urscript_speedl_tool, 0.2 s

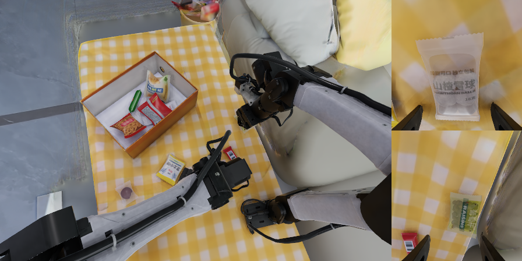R 224 540 247, -3 99 12, 87 -4 49, 61. L 63 598 32, 1 100 4, 92 1 -40, 80. Camera 612, 9 93 35, 100 -9 0

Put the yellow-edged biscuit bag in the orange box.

speedl(in_tool([-0.001, 0.002, -0.001, -0.01, 0.01, 0.00]), a=5) # right
rq_move(86) # right
speedl(in_tool([0.000, 0.000, 0.000, 0.00, 0.00, 0.00]), a=5) # left
rq_move(30) # left
